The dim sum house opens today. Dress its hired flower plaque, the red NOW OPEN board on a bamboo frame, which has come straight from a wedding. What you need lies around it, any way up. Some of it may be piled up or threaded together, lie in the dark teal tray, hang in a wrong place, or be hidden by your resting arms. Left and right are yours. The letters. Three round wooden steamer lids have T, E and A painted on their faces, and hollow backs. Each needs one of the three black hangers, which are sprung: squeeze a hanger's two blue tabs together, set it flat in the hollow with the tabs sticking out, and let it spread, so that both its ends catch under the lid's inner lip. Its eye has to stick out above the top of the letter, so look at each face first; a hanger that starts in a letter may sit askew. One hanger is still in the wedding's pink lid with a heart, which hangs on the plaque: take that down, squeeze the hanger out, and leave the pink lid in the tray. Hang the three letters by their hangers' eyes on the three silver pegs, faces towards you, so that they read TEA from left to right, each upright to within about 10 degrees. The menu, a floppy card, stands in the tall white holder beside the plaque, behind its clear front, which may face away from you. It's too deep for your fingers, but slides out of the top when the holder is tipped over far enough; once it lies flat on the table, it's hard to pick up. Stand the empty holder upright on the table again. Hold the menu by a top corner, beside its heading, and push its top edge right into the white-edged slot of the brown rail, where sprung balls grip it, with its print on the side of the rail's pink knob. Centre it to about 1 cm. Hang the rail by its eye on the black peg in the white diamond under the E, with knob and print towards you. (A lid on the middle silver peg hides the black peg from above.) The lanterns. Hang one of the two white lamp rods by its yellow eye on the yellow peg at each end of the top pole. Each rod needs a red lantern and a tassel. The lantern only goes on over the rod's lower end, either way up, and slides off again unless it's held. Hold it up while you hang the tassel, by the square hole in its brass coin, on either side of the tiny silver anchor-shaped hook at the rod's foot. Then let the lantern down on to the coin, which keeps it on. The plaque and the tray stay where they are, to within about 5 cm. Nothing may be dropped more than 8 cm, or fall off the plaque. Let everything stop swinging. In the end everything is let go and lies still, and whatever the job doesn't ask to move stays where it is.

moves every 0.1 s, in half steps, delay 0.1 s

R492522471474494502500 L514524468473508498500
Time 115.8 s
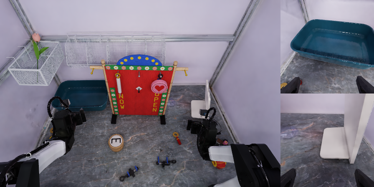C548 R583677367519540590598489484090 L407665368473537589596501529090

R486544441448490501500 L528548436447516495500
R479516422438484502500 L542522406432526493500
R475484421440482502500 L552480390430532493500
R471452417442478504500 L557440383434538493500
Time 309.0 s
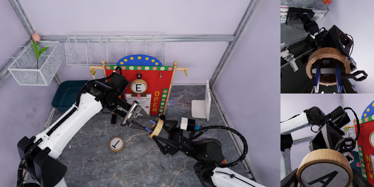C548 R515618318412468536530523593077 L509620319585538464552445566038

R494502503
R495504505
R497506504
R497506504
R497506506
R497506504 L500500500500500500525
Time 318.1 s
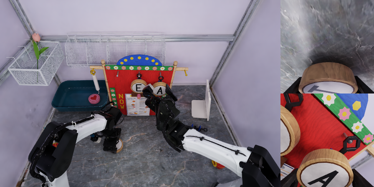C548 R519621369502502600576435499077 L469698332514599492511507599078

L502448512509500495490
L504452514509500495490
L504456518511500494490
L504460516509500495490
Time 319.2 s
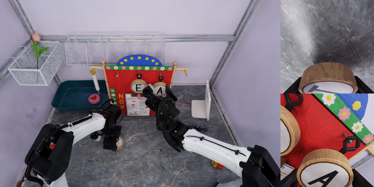C548 R519621369502502600576435499077 L470692334516599497511501599078

L498492500
L495504495
L497506494
L498504498
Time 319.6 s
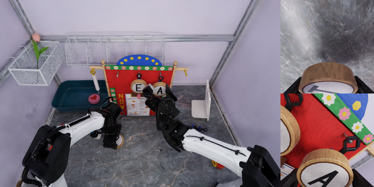C548 R519621369502502600576435499077 L470691334516599497511501599078

L498504498
L500504498
L500504500
L500504500
L498504500
L500504500
L500504500
L500504500
L498504500
R499500506 L498504500
R496500513 L500504500
R494500519
R495498525
R497496523
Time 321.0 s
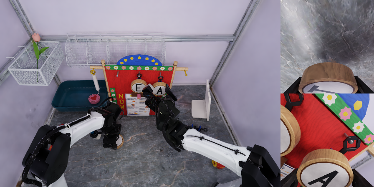C548 R519621371502502600576435500077 L470691334516599497511501599078

R497496523502500502490
R497496523
R496502519
R496506515
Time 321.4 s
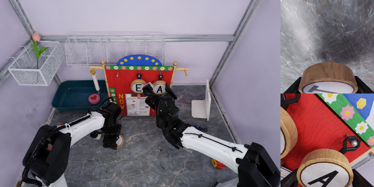C548 R519622373503502600576435500077 L470691334516599497511501599078

R495504511
R495502509
R497502508
R499502506
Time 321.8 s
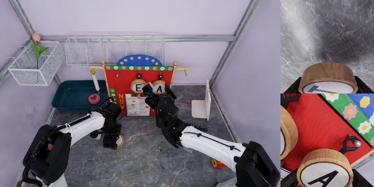C548 R519622373502502600576435500077 L470691334516599497511501599078

R499504506
R499504506
R499502504
hold
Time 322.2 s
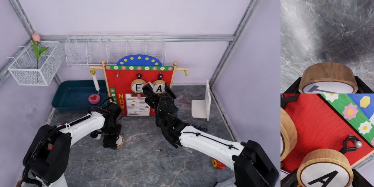C548 R519622374502501600577436499077 L470691334516599497511501599078

hold
hold
R498502500500500498514
R498502500500500498513
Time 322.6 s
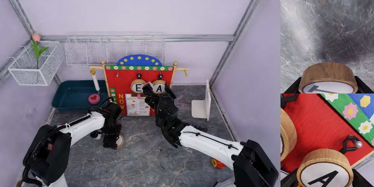C548 R519622374502501600577436499079 L470691334516599497511501599078

R500502500500500498510
hold
hold
hold
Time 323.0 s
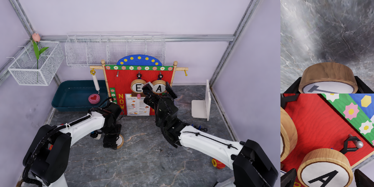C548 R519622374502501600577436499088 L470691334516599497511501599078

R505504477498504498500
R510506456496508497500
R522526426489506493500
R529538399485502494500
R559568411474502500500
R584596436463506507500
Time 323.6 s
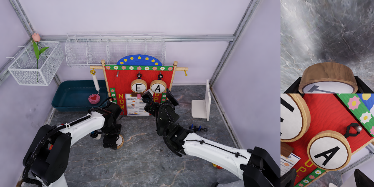C548 R520626364501505600574433503088 L470691334516599497511501599078

R605618458454512516492
R612632465447514523492
R610632463446516532492
R604628460445518540500
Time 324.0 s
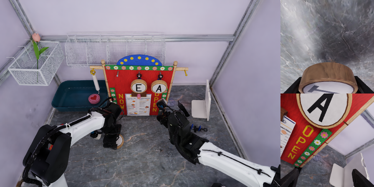C548 R538641358507528596581443511080 L470691334516599497511501599078

R599626458446522546494
R597624457444526552500
R595622457445532556494
R593618455448536560500
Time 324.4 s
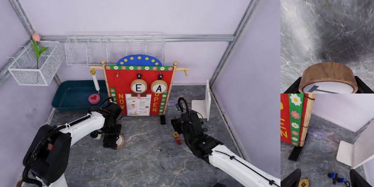C548 R554654356511548587592462509073 L470691334516599497511501599078

R592610461454540561494
R590604466458542560500
R576592482469538551500
R562586496475534540500
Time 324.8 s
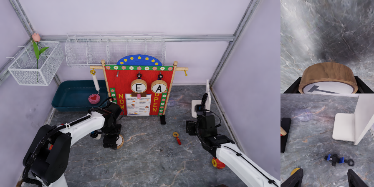C548 R573667355514568572599490490067 L470691334516599497511501599078

R533570504483520524500
R518554512491512511500
R505532505497506506500
R502518498498504502500
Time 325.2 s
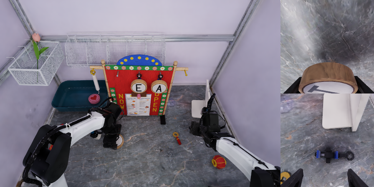C548 R580678356514576563598499479067 L470691334516599497511501599078

R503510492
R504510487
R504512487
R502512488
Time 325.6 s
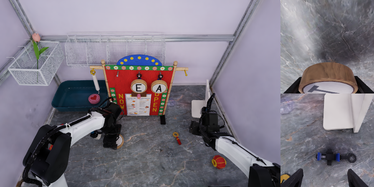C548 R580678357514576564598500479067 L470691334516599497511501599078

R504512487
R504512485
R502510488
R503506492
R501500496
R502500498
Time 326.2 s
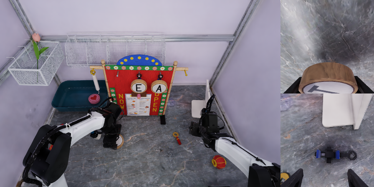C548 R580680356514577563598500478067 L470691334516599497511501599078

R502498498
hold
hold
hold
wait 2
